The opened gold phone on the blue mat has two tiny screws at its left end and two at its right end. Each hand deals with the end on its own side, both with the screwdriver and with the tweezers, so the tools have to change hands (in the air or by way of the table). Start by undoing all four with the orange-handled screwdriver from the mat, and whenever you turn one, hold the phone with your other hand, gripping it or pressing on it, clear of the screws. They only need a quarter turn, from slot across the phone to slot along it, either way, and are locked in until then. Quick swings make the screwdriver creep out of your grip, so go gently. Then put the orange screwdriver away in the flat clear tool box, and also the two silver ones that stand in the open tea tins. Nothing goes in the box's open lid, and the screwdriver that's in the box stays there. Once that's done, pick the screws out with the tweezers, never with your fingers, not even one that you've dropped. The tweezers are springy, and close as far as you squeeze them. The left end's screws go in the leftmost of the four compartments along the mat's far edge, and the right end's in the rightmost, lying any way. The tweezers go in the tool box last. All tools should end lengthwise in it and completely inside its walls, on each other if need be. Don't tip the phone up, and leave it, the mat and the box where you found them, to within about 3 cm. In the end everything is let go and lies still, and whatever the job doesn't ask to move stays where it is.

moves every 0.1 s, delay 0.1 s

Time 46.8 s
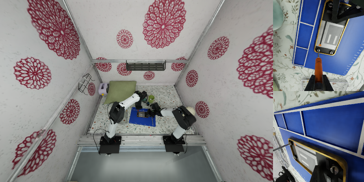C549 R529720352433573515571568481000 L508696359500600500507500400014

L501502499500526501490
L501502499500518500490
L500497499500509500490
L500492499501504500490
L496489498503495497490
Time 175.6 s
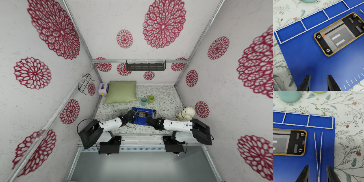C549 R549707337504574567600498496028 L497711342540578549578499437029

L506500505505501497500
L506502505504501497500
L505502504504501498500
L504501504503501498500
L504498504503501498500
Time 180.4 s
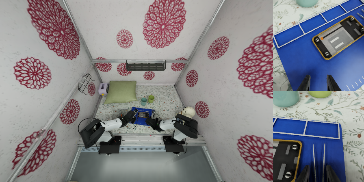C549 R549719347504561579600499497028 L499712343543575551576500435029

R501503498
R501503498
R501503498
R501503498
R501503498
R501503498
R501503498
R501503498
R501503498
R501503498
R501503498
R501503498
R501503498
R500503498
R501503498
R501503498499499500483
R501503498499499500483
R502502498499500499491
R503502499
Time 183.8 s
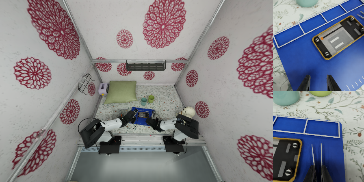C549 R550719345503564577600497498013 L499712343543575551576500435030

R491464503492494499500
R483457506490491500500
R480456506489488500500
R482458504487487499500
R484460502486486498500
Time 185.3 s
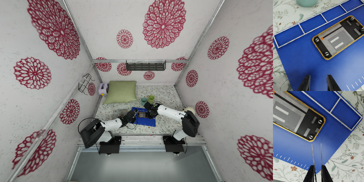C549 R543703339505599510587491548013 L499712343543575551576500435030

R484486505487485499500
R485487505487485499500
R489490507491488500500
R493493508494491501500
R496495509498493502500
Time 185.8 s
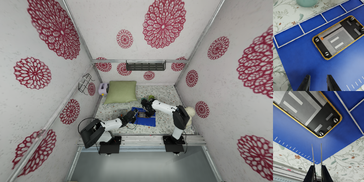C549 R540703339510599491579497561013 L499712343543575551576500435030

R496495513501496504500
R495496515504497505500
R493495516506498505500
R492494515507499505500
R491494515507499505500
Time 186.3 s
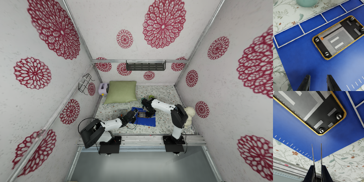C549 R542704338512598485577501564013 L499712343543575551576500435030

R491494515507499505500
R491494514507499504500
R491494515507500504500
R492494513506500504500
R493494512505500503500
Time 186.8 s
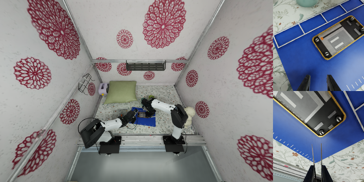C549 R541704339510599486576501564013 L499712343543575551576500435030

R494494509504500503500
R497495505503500502500
R499497502
R501498501
R501498500
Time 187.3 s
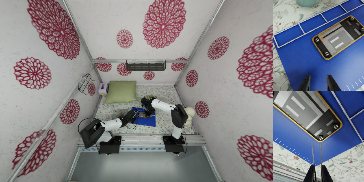C549 R540704342508599490577501564013 L499712343543575551576500435030

R501498500
R501498500
R501498500
R501498500
hold
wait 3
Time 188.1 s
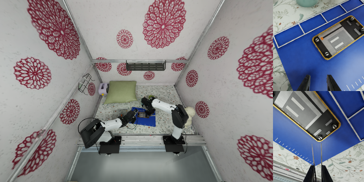C549 R540703342507599491577501564013 L499712343543575551576500435030

hold
R502505499
R504509499
R505513500
R505513500
R503512501
R502512500
R502511500
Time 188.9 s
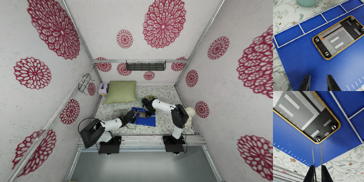C549 R541706342507599491577501564013 L499712343543575551576500435030

R502511500
R502511500
R501510499
R501508499
R501506499
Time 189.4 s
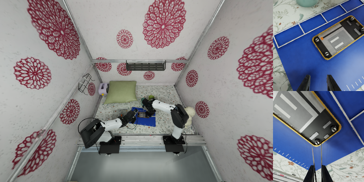C549 R541708342506599491577501564013 L499712343543575551576500435030

R502506498
R502506498
R502506498
R502505498
R501505499
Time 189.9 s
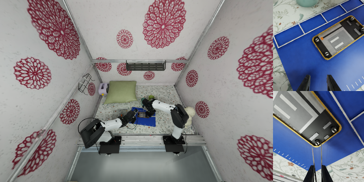C549 R542709342506599491577501564013 L499712343543575551576500435030

R501504499
R501504499
R501503499
R501503499
R500502500
hold
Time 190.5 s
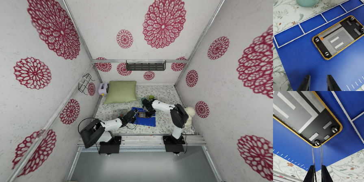C549 R542710342507599491577501564013 L499712343543575551576500435030

hold
hold
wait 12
R499499501
hold
hold
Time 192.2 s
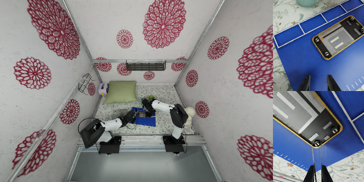C549 R542710342507599491577501564013 L499712343543575551576500435030

hold
hold
R500500500500500499494
R500500500500500500494
hold
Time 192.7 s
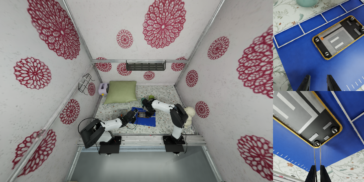C549 R542710342507599490577501564009 L499712343543575551576500435030

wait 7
R500499500
R500497500
R500494500
R500491500
R500490500
R500489500
R500491500
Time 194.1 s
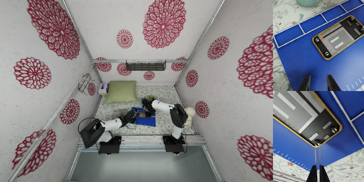C549 R542709342508599490577500564007 L499712343543575551576500435030

R500492500
R500493500
R500493500
R499493501
R499493501
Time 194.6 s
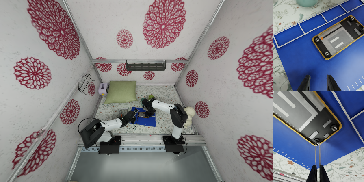C549 R542708342508599489577500564007 L499712343543575551576500435030

R499494501
R499495500
R500498500
hold
hold
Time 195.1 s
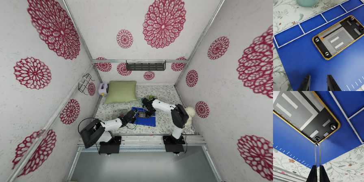C549 R542707342507599491576500564007 L499712343543575551576500435030

hold
R501498502
R503495504
R512494515
R520493525
R519496522
R521501523
R521506521498497497500
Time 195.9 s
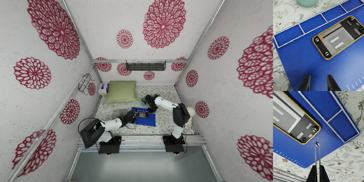C549 R547703350505600492578501562007 L499712343543575551576500435030

R521509522497497497500
R521511521497497497500
R514512512497497497500
R510514508497497497500
R508515507497497497500
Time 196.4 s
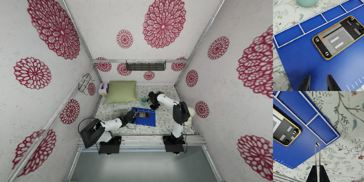C549 R554702358505600493577501563007 L499712343543575551576500435030

R508516508497498497500
R508516509497499497500
R506515509
R505514508
R504516505
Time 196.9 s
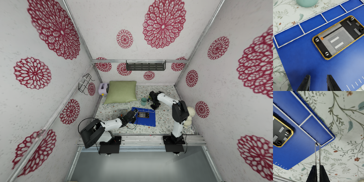C549 R557704360506599491577501564007 L499712343543575551576500435030

R502518503
R501518502
R501518501
R502517499497500498500
R502516498497500498500
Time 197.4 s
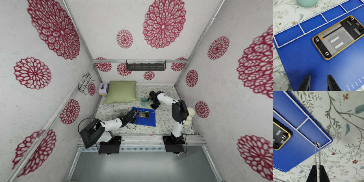C549 R557705362505600493577501564007 L499712343543575551576500435030

R503516497497500498500
R503516497497500498500
R503514496497500498500
R502509498
R501503500
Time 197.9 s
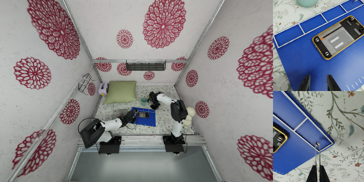C549 R557709361507599490576501564007 L499712343543575551576500435030

hold
hold
hold
hold
R500500499500500500506
R500500499500500500506
